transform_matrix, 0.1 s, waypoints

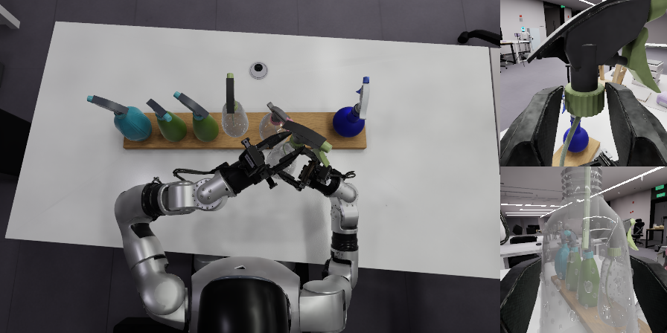R 295 -84 206, 45 83 32, 89 -46 -4, 58. L 287 -87 354, 53 -84 12, -85 -53 2, 28. Camera 140 -20 859, 20 2 -98, 1 -100 -2
right matrix: -0.118 0.886 0.448 0.295 -0.300 -0.462 0.835 -0.084 0.947 -0.036 0.320 0.206; gripper: 0.058
left matrix: -0.042 -0.847 0.530 0.287 0.111 -0.531 -0.840 -0.087 0.993 0.023 0.117 0.354; gripper: 0.028

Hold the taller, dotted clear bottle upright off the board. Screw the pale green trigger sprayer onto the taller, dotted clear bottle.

right matrix: -0.131 0.874 0.468 0.290 -0.290 -0.486 0.825 -0.080 0.948 -0.027 0.317 0.207; gripper: 0.019
left matrix: -0.082 -0.797 0.598 0.277 0.100 -0.604 -0.791 -0.085 0.992 -0.006 0.129 0.316; gripper: 0.000
